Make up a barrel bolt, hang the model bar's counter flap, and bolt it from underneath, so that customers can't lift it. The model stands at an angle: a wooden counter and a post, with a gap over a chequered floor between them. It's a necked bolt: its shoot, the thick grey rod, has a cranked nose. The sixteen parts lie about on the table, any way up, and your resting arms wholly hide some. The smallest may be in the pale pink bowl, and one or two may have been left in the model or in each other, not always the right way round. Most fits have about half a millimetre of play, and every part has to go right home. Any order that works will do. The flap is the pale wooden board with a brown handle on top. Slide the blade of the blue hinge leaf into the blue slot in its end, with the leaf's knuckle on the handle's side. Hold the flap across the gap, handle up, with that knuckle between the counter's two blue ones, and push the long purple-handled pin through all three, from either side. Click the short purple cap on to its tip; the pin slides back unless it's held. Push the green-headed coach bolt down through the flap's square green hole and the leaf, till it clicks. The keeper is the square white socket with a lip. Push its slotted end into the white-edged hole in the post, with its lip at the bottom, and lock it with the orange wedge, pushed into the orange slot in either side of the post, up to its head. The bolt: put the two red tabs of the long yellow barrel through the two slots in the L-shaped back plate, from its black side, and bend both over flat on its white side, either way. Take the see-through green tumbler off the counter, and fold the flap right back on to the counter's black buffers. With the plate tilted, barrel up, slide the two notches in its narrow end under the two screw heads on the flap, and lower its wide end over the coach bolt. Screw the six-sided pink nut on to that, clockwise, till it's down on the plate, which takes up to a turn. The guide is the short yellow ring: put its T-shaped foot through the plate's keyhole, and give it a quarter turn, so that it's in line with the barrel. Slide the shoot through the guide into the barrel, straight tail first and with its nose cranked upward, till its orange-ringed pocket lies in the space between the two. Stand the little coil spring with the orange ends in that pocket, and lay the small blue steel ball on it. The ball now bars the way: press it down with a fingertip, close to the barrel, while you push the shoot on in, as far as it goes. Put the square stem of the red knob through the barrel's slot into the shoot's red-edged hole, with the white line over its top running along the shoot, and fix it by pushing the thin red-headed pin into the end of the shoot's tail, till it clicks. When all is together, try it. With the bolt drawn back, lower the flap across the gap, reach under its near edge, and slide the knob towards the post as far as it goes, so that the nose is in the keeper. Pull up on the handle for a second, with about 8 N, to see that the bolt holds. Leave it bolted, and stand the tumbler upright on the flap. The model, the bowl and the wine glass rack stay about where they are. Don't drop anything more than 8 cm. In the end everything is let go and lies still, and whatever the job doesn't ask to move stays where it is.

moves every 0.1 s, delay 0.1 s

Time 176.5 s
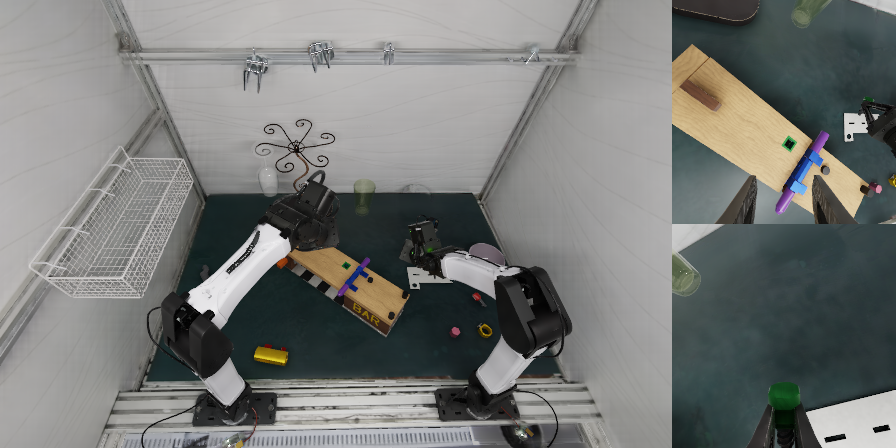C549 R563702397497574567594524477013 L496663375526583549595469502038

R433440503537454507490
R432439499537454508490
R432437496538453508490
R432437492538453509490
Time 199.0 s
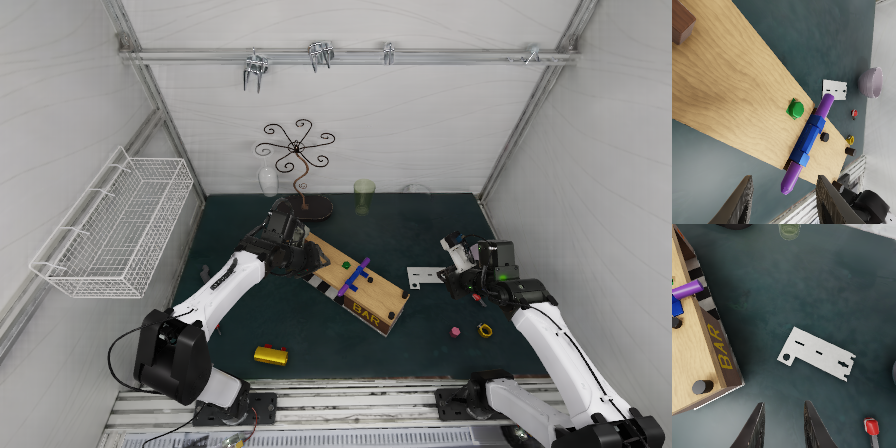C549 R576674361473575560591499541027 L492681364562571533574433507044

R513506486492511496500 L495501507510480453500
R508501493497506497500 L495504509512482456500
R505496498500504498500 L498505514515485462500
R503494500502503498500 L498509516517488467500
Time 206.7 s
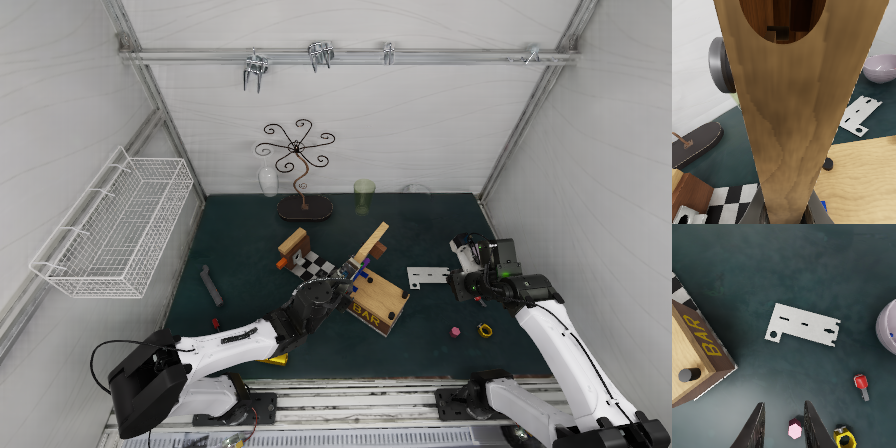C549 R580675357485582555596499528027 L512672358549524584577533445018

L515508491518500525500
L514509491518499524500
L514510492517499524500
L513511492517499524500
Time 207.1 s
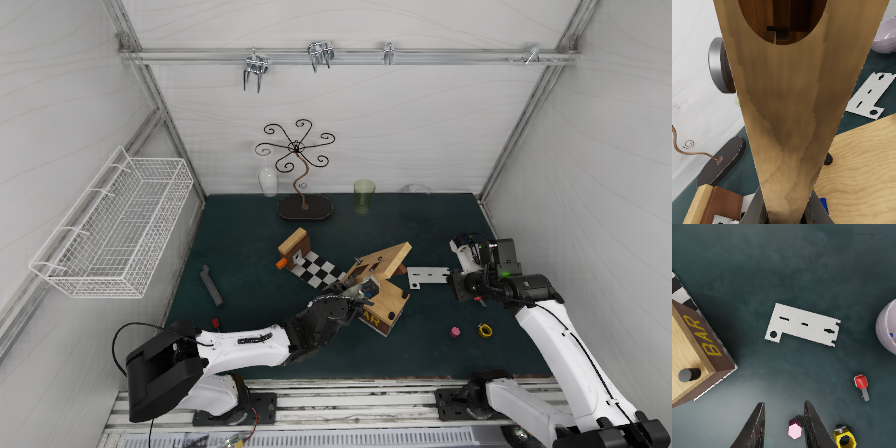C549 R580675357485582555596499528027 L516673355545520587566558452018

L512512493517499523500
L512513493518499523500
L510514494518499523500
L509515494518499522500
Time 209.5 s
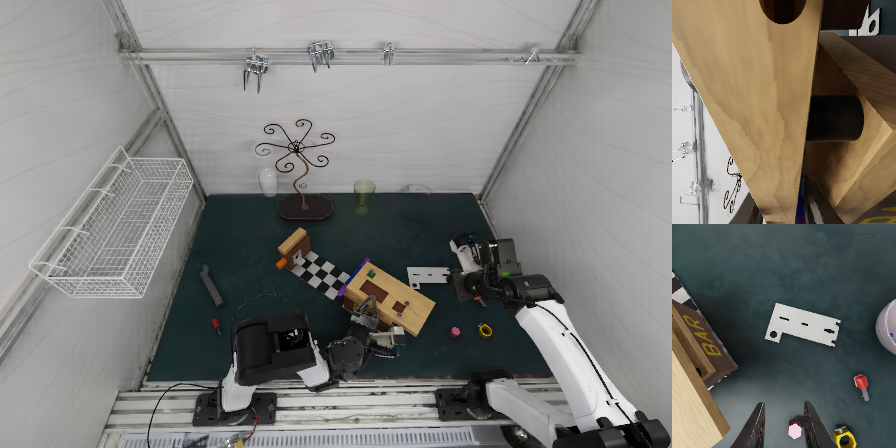C549 R580675357485582555596499528027 L526687348537499593499600501027

hold
L497499491
L493499482
L488499475
L487497472
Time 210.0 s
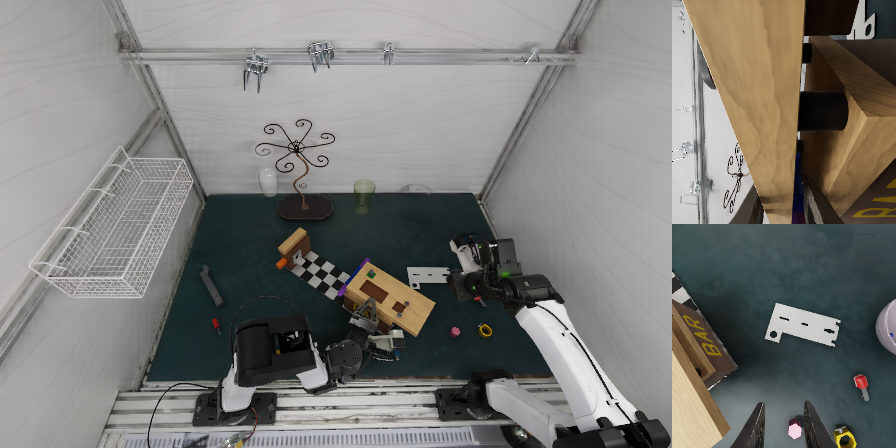C549 R580675357485582555596499528027 L525688345538499592500600501027

L489497481
L492497491
L494493500499497498500
L495492501499497498500
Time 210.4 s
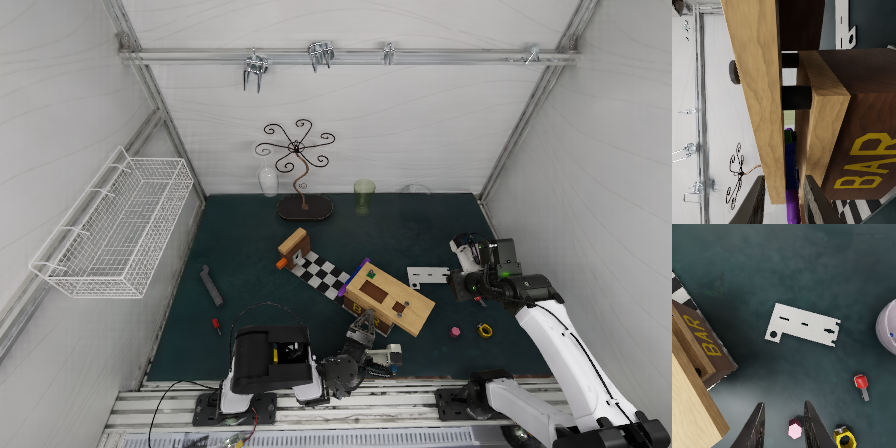C549 R580675357485582555596499528027 L524689338540500592499600501027

L495493502499497498500
L496494502499497498500
L497496502
L498498501
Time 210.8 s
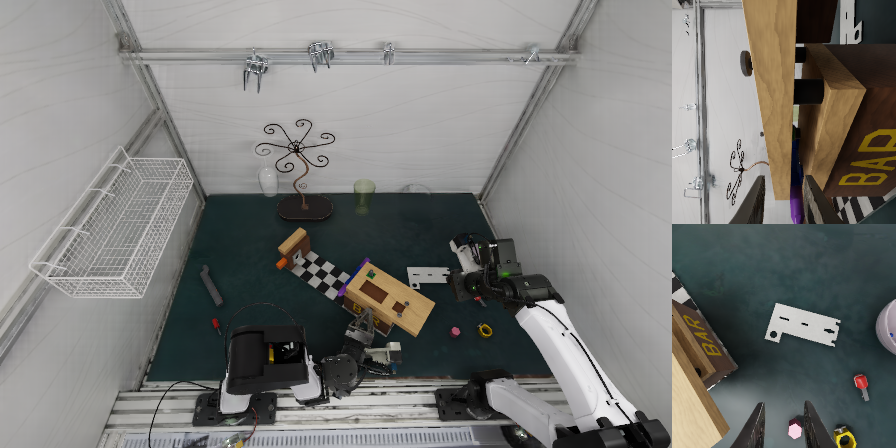C549 R580675357485582555596499528027 L523687339538500592500600500027

hold
hold
hold
hold
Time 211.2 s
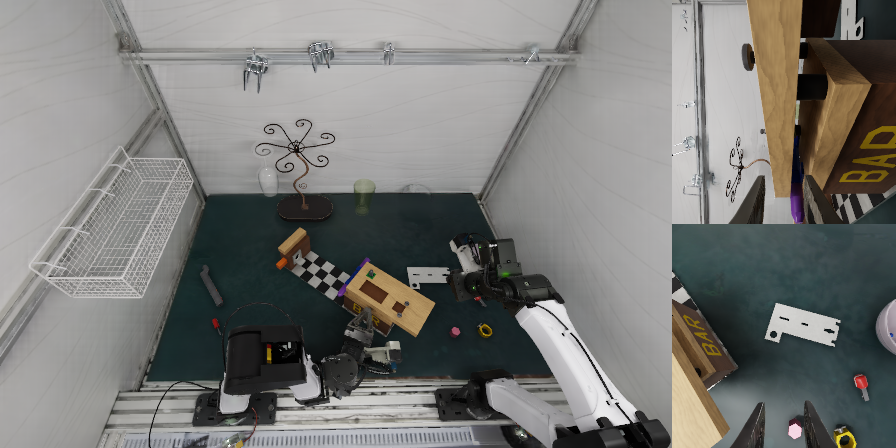C549 R580675357485582555596499528027 L522687339537500593500600500027

L486505497488499492523
L471511494476498485523
L460515492466494479513
L459525492461491479500
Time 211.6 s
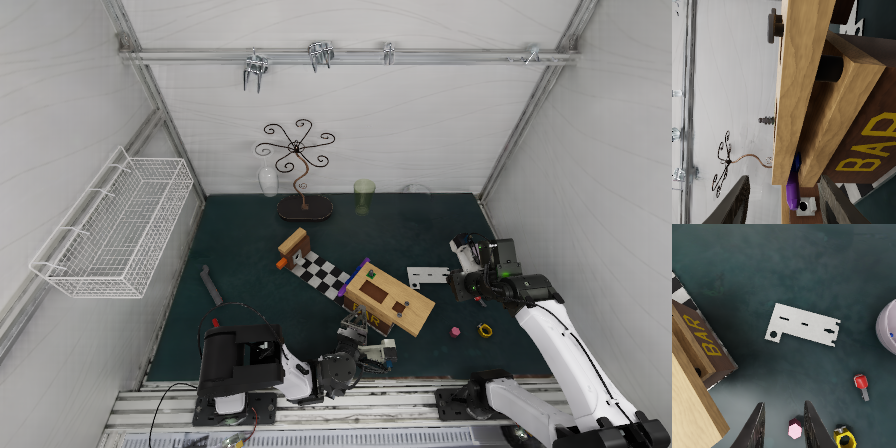C549 R580675357485582555596499528027 L516684338536508593517597485049

L462539492458488483500
L462547490457486487500
L462544491457481487500
L460538491457477487500
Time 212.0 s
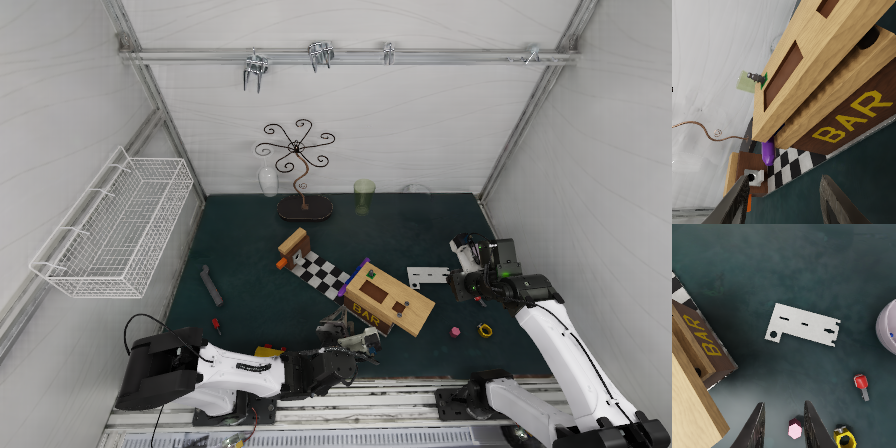C549 R580675357485582555596499528027 L507688335533531589540581457049

L459534490459474487500
L459530488460471486500
L460527487462468487500
L462524486463466487500
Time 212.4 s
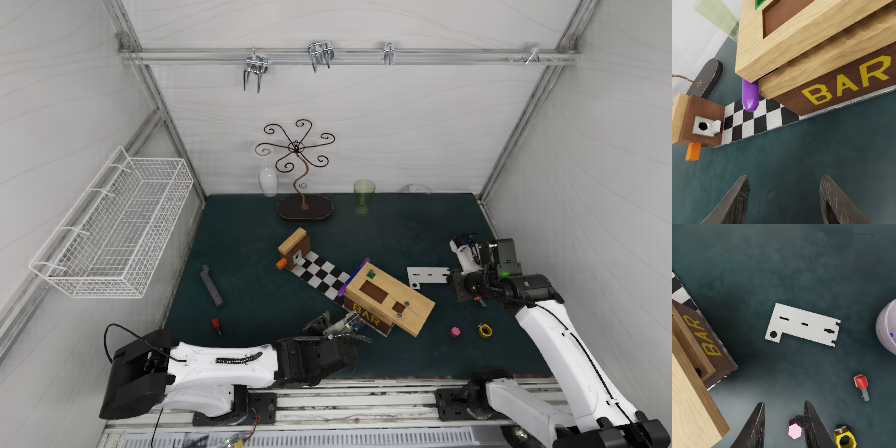C549 R580675357485582555596499528027 L497695334520558579566552445049

L464521486465464488500
L465520485467463489500
L467518484468462490500
L468518483469461491500
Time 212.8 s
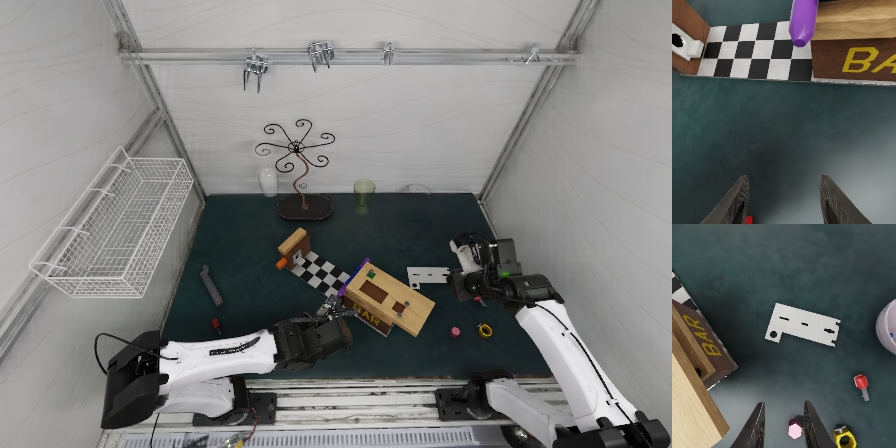C549 R580675357485582555596499528027 L488699331507578562590522462049

L470517483470460493500
L471516483471460494500
L472514482472459496500
L473513481473458497500
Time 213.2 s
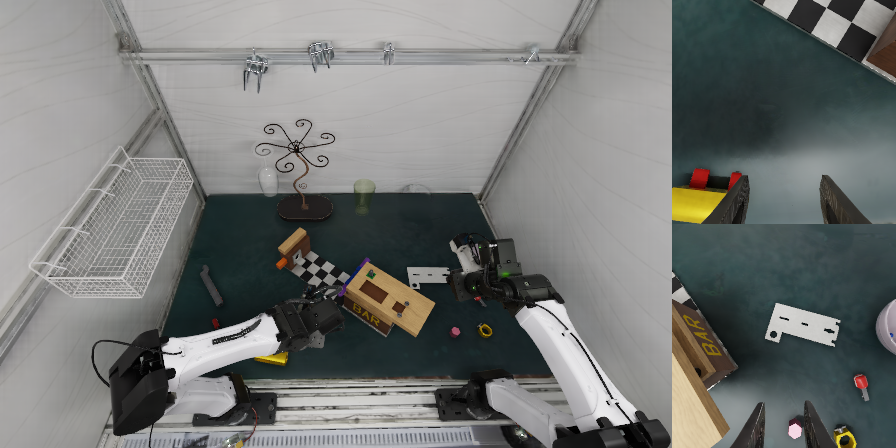C549 R580675357485582555596499528027 L481703329497592540600504498049

L474511481474458498500
L474510481474457499500
L474509480474457501500
L475508480474457502500
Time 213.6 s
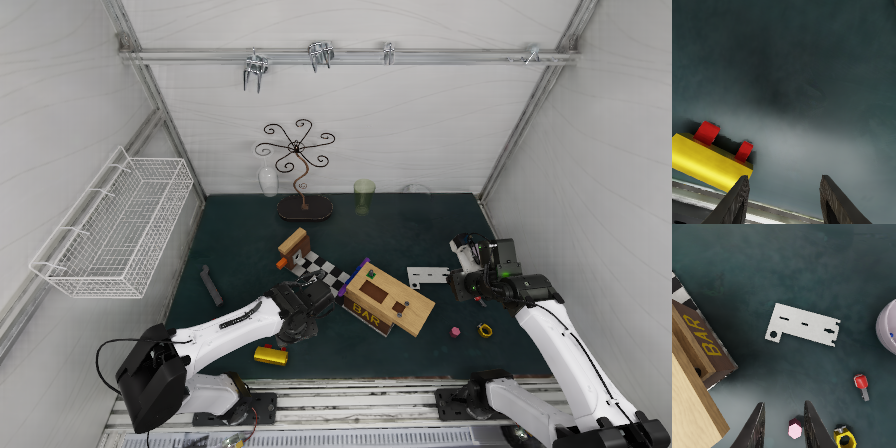C549 R580675357485582555596499528027 L474705326491598516591502541049

L476507479475457504500
L477505478475457505500
L478504478475457506500
L478503478474456507500
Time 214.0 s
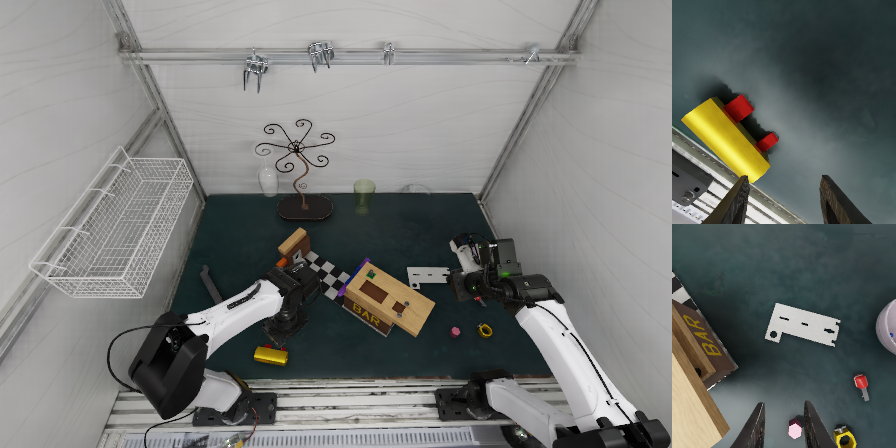C549 R580675357485582555596499528027 L468708324490599492564513576049

L478502478474456509500
L479502478473457510500
L486499479479470508500
L492497481484483505500
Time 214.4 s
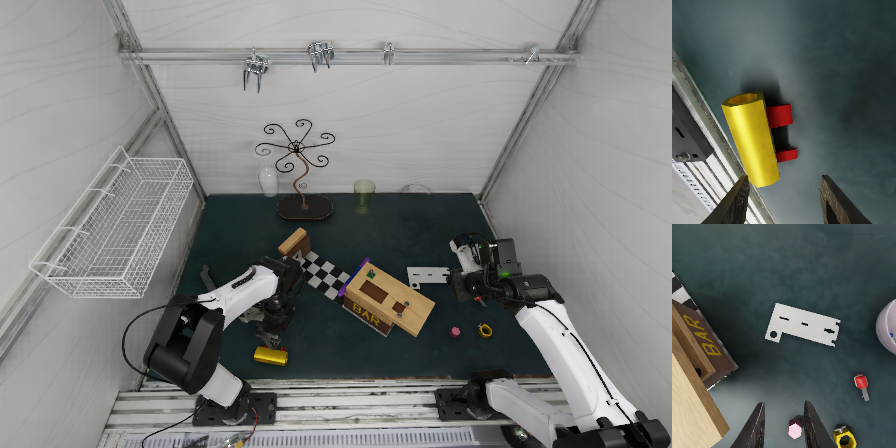C549 R580675357485582555596499528027 L462710323494595470525531592049

L497494482488493503500
L497494484490497503500
L497495485490499503500
L497495485490499502500
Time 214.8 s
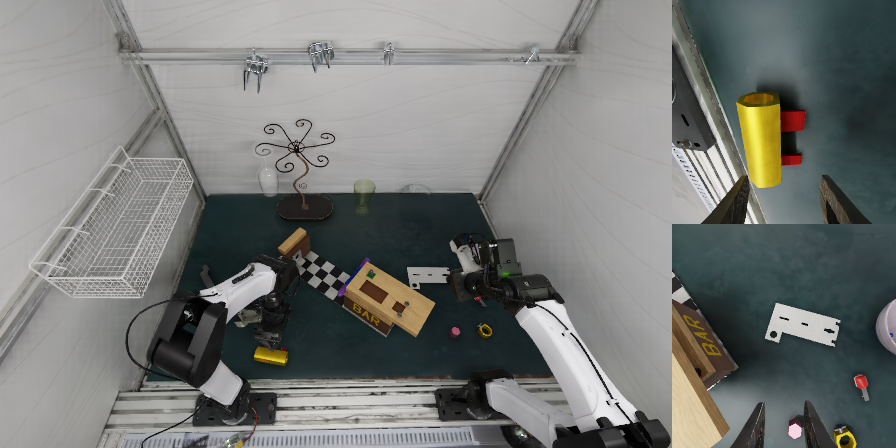C549 R580675357485582555596499528027 L462710322496594466515535593049

L497496487491500502500
L497497489493500502500
L497498493496500501500
L498498496
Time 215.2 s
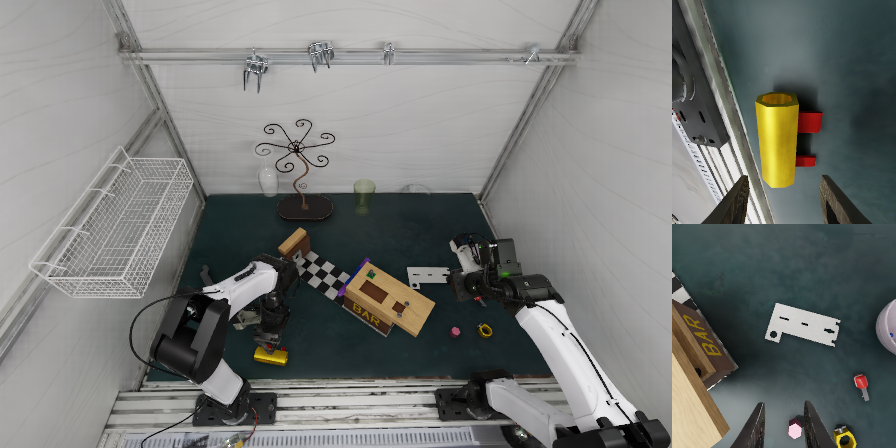C549 R580675357485582555596499528027 L461709319495591459514541590049

hold
hold
hold
hold
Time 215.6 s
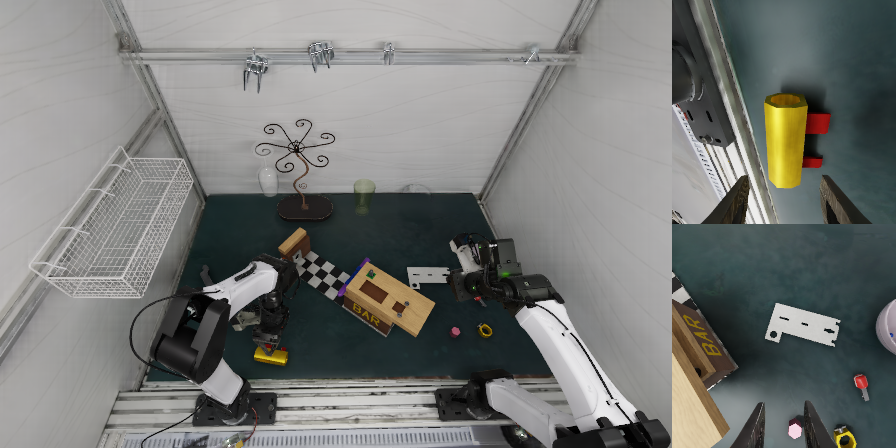C549 R580675357485582555596499528027 L461708318494590458513543589049

hold
L500510496
L499520491
L499526489501501500500
L501527492503501499500
L503522499505500498500
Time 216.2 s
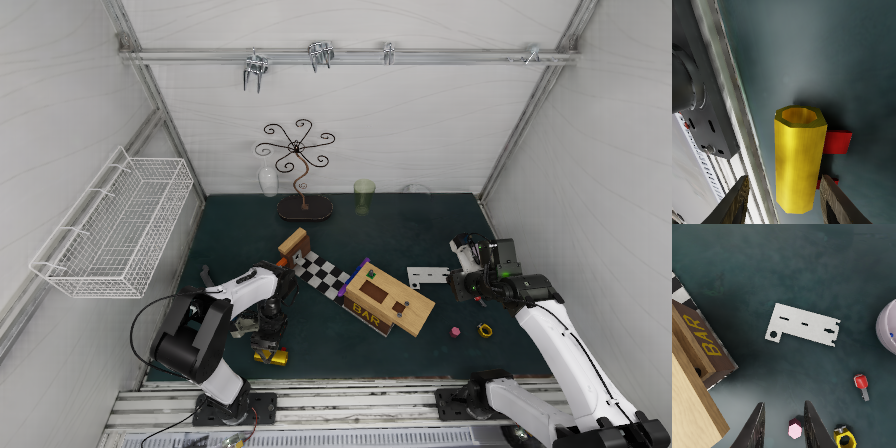C549 R580675357485582555596499528027 L459713314493589455513545588049

L504520500505500499500
L504514502504500499500
L504509503504500499500
L503507503
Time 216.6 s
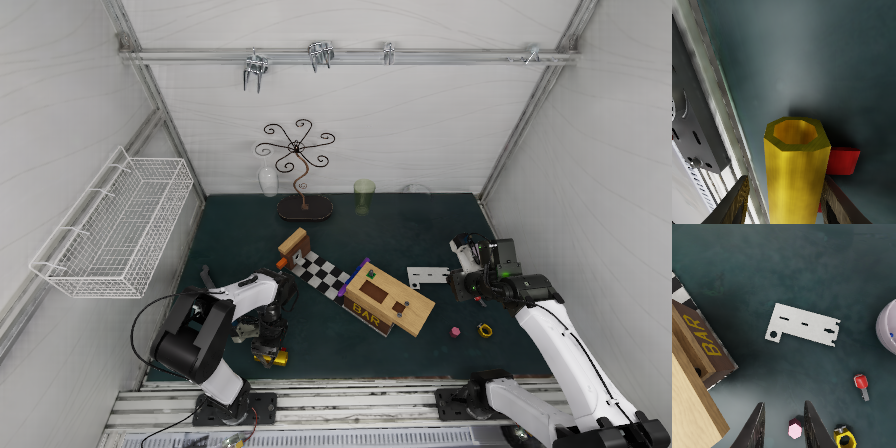C549 R580675357485582555596499528027 L459717313494590457514543589050

L503506501
L502505501
L502505500
L502503500501500500460
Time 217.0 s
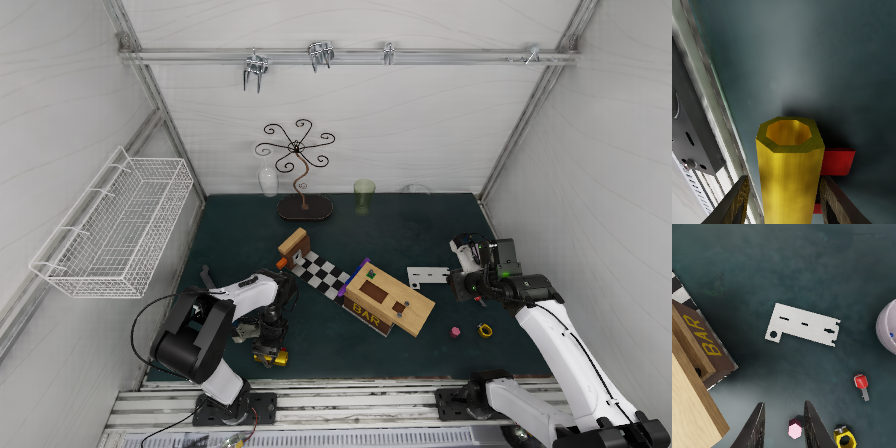C549 R580675357485582555596499528027 L460718313494591458514542590050

L502502501501500500460
L501501501501500500469
L500501501500500500469
L500500501500500500469
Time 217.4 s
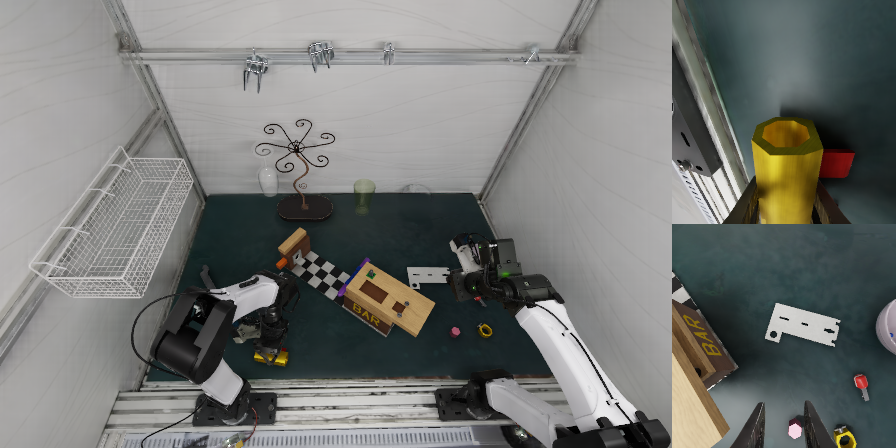C549 R580675357485582555596499528027 L460718313494591459513542590032

L500492502500502500490
L499484503500504500490
L495481511500516500490
L491480517500527500490
L484483521499538501490
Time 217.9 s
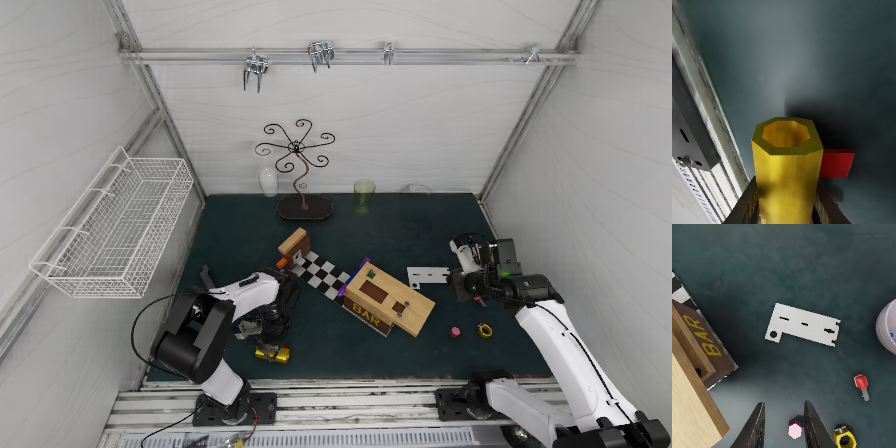C549 R580675357485582555596499528027 L461716317494592461519539590032

L479487522497545503490
L476490523496550504490
L476490526497553504490
L476489528497554504490
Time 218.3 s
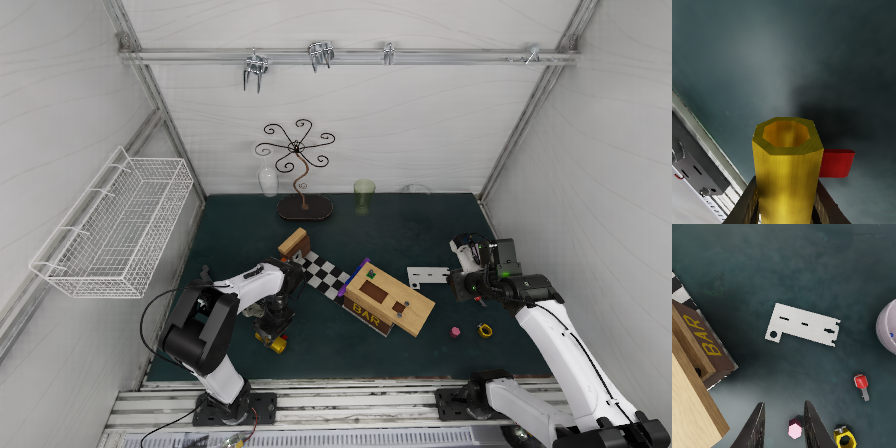C549 R580675357485582555596499528027 L457714324480593468553537576032

L476489531498554504490
L477489534499554504490
L479491537500554504490
L481492539501552503490
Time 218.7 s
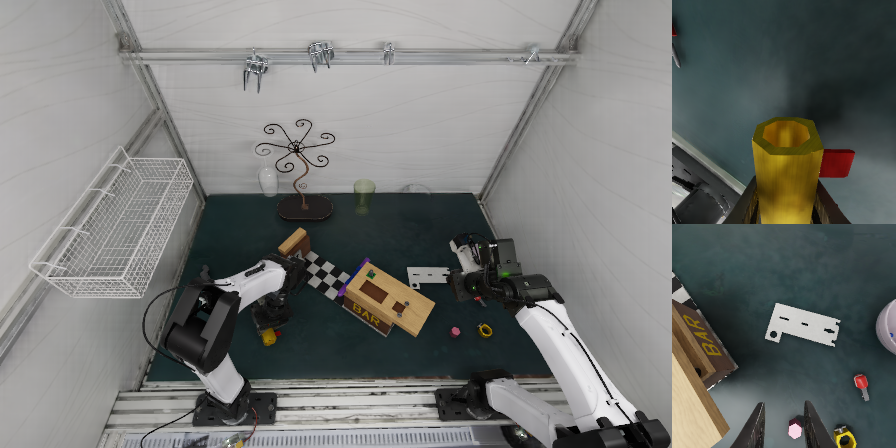C549 R580675357485582555596499528027 L451713331466592480582539541032

L483492540503551502490
L485502533503538502490
L488512525504527503490
L491510518503516503490
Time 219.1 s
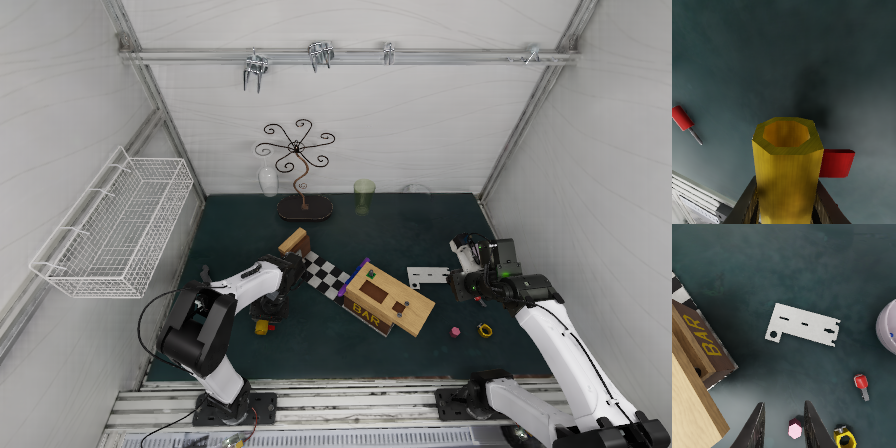C549 R580675357485582555596499528027 L447714339462592495592538503032

L494505514504509503490
L495499514504505502490
L494498511504503503490
L493497508503502503490
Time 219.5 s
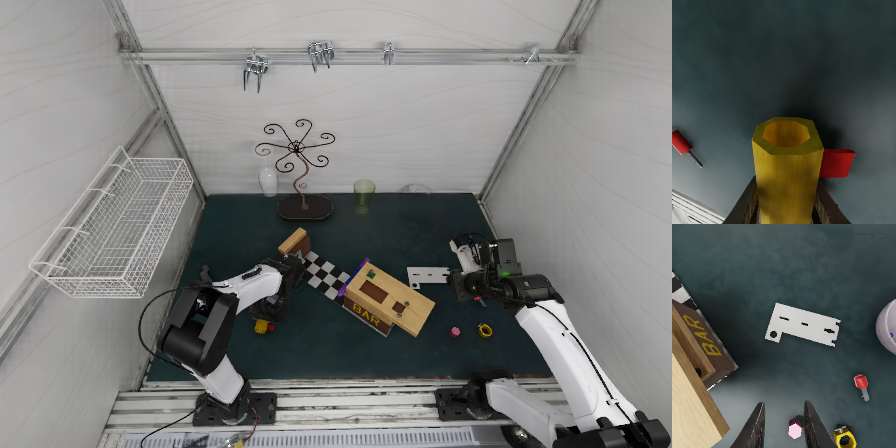C549 R580675357485582555596499528027 L447716341462592499592538495032

L493497507502501503490
L494497506502501503490
L496498505
L498498503
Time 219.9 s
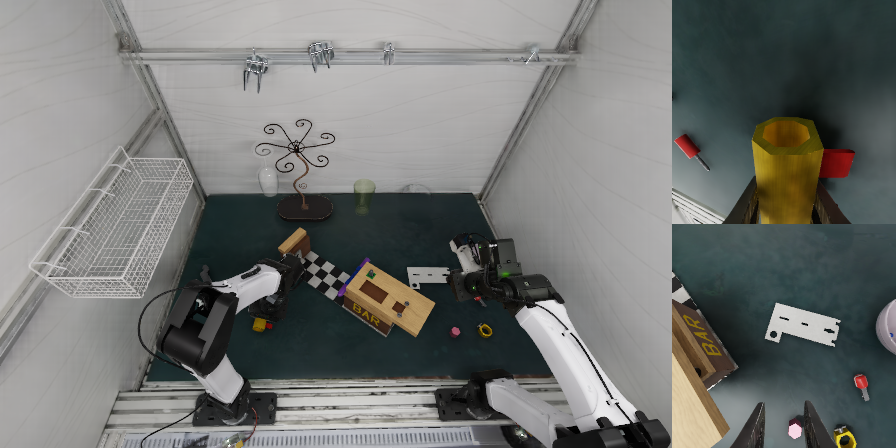C549 R580675357485582555596499528027 L445716342460591501591540494032

L500499502
hold
hold
hold
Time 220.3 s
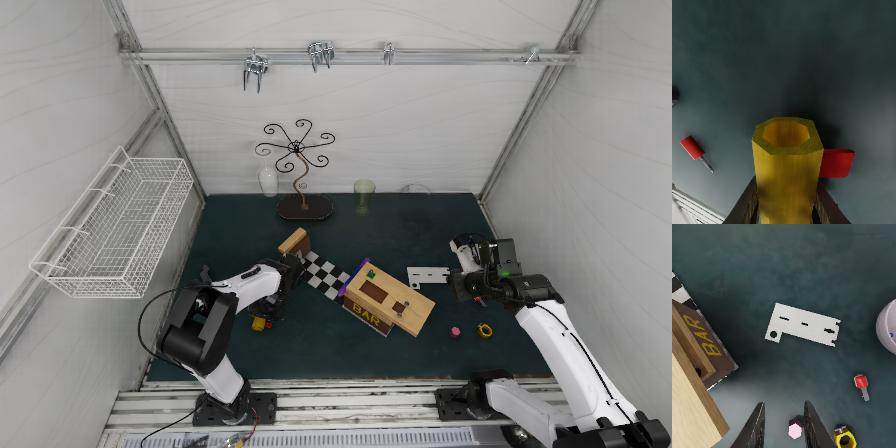C549 R580675357485582555596499528027 L445716343459591502591541494032

L501503501
L501507502501499500490
L501509502
L501510500
L500508498
L499505497
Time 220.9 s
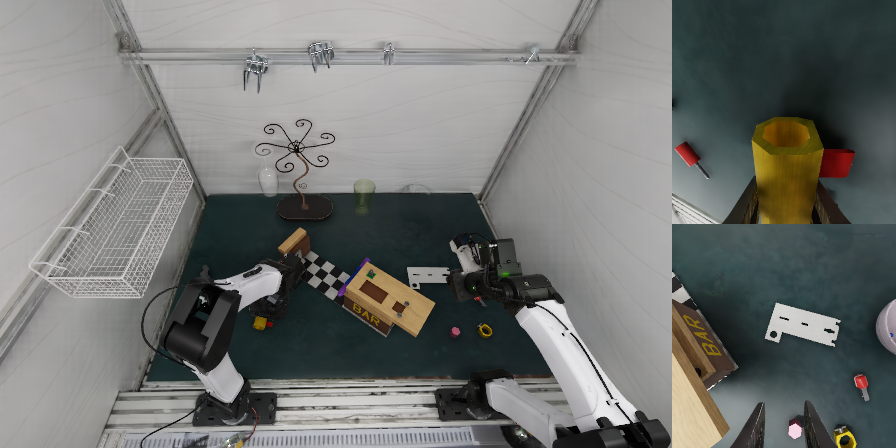C549 R580675357485582555596499528027 L445718344459591503591541494032

L499503497500499500514
L499503497500499500512
L499503497499499500511
L500503496
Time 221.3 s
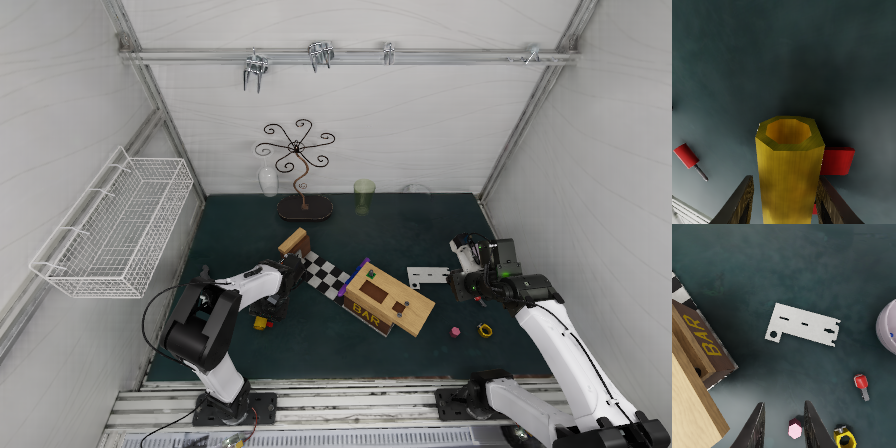C549 R580675357485582555596499528027 L445718344459591504591541494043

L500503496
L500503497
L500502498
hold
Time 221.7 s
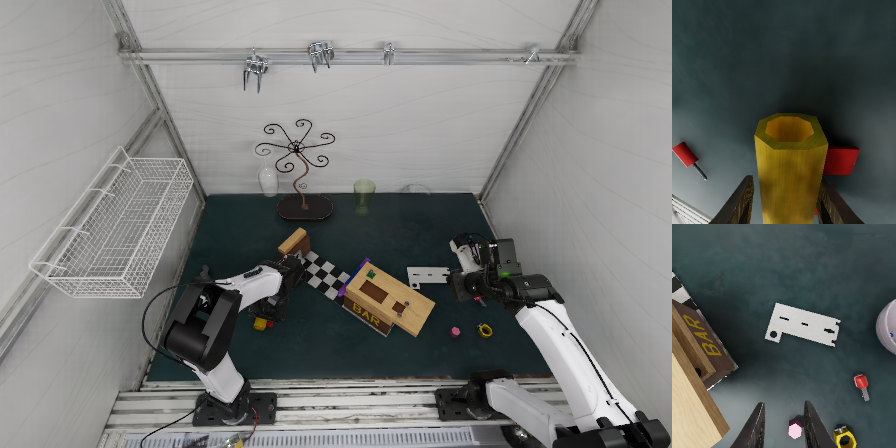C549 R580675357485582555596499528027 L445718343458591503591542494043

L506490499500498499500
L511478498500497498500
L510476498500486494540
L507477498500477490540
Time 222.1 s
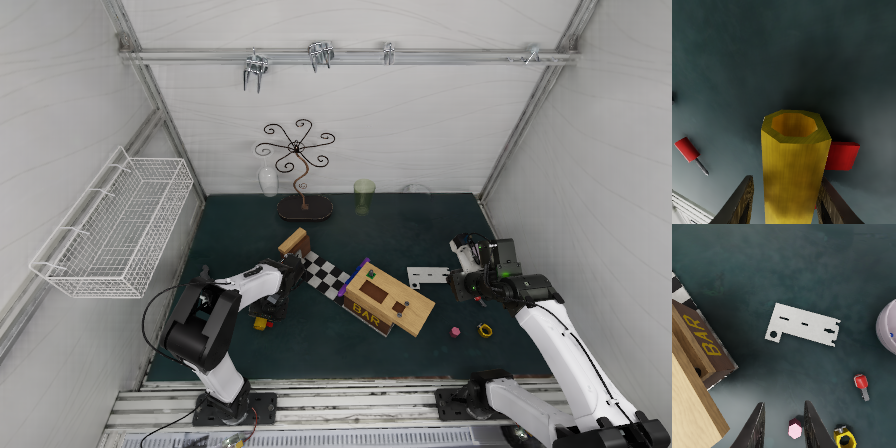C549 R580675357485582555596499528027 L445716344459591502591541498053

L502483495499467486532
L499488493498461483512
L500490493498458482506
L503492493498457481500
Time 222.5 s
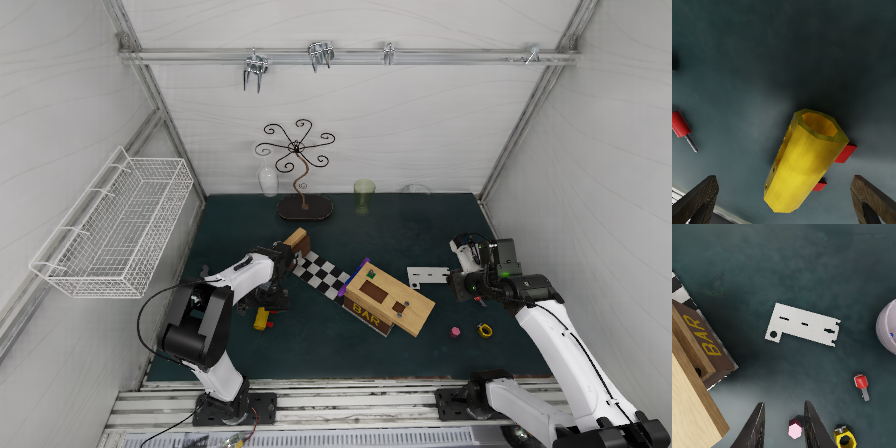C549 R580675357485582555596499528027 L445713344471595492591530528094

L504492495498457480500
L505492496498456480500
L506491498499457480500
L507490499499457480500
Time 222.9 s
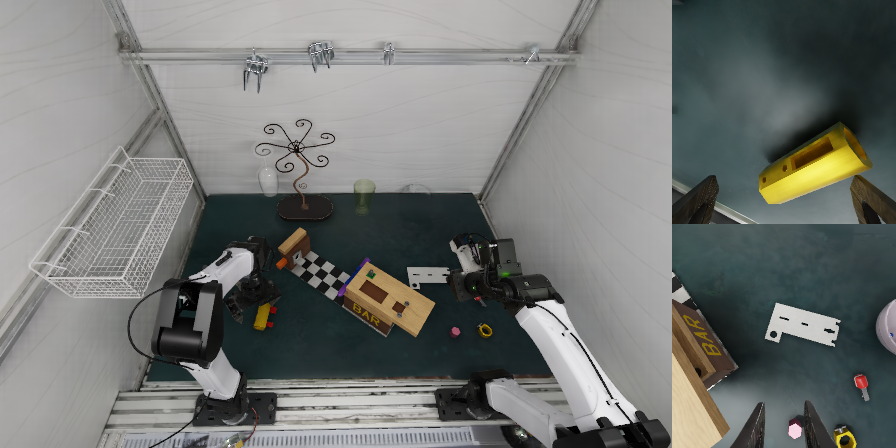C549 R580675357485582555596499528027 L443713343494598483573516567094

L507489501500457480500
L506488501500456480500
L506488501501456480500
L506489502501456480500
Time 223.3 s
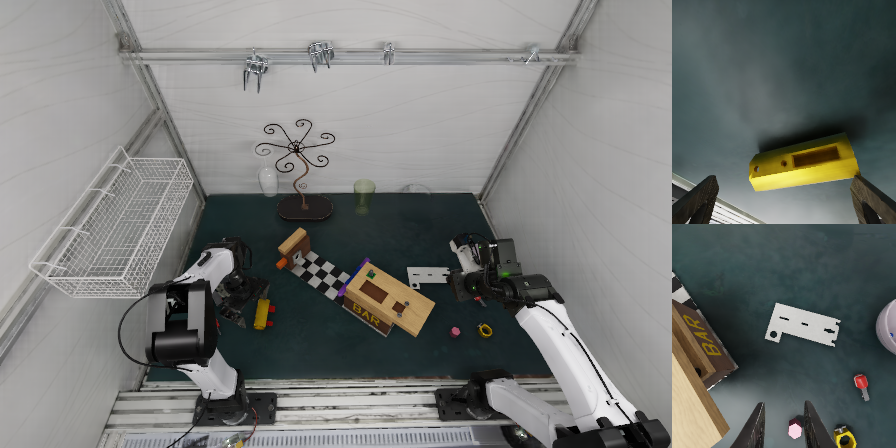C549 R580675357485582555596499528027 L443712343518597485538507592094

L508490504502470485500
L510490506503483490500
L510491506503493494500
L509492504503497495500
